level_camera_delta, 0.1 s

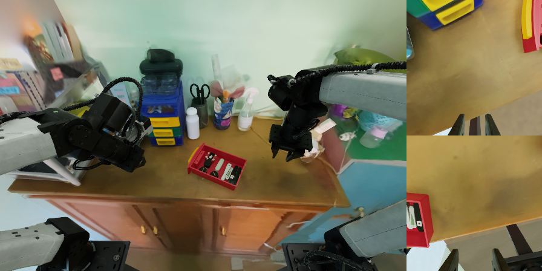R 227 426 319, 0 100 -1, 94 -1 -35, 35. L -197 430 308, 19 91 37, 88 0 -47, 21. Camera 555, -1 72 69, 100 1 0

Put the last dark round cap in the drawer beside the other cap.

R501496496499501501499 L500500500500500500499
